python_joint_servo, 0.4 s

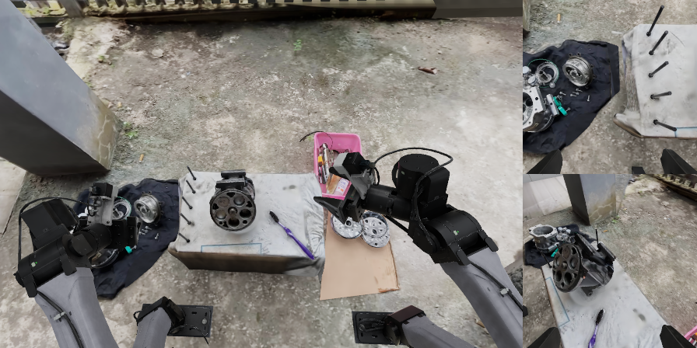R joints 23 71 75 -36 -33 -19, 293 -84 575, 44 78 -44, 87 -50 -1, 79. L joints 36 60 67 -68 19 31, 223 414 473, 55 2 -83, 2 -100 -2, 80. Camera 50 47 1106, 45 3 -89, 3 -100 -2
right.servo_j([0.398, 1.233, 1.312, -0.624, -0.568, -0.326])
right.gripper.move(0.079)
left.servo_j([0.632, 1.050, 1.177, -1.180, 0.328, 0.544])
left.gripper.move(0.080)

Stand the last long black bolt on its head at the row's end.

right.gripper.move(0.080)
left.servo_j([0.638, 1.049, 1.188, -1.207, 0.350, 0.546])
